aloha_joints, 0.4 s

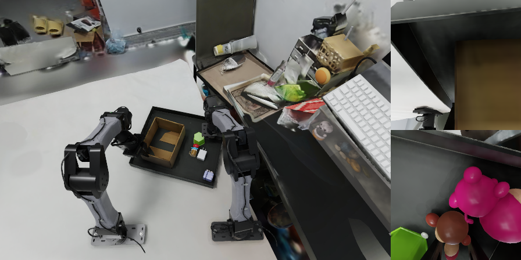R joints 10 121 89 -50 3 13, 419 -160 23, 12 -2 -99, -5 -100 1, 32. L joints -3 109 78 -67 29 -69, 309 138 75, -15 -46 -87, 93 -37 3, 3. Camera -85 -50 945, 51 -3 -86, -3 -100 2
[-0.049, 1.895, 1.360, -1.175, 0.501, -1.197, 0.04, 0.182, 2.112, 1.549, -0.873, 0.052, 0.221, 0.35]

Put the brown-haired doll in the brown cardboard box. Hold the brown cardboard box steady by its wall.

[-0.049, 1.895, 1.360, -1.175, 0.501, -1.197, 0.00, 0.184, 2.113, 1.543, -0.860, 0.052, 0.223, 0.35]
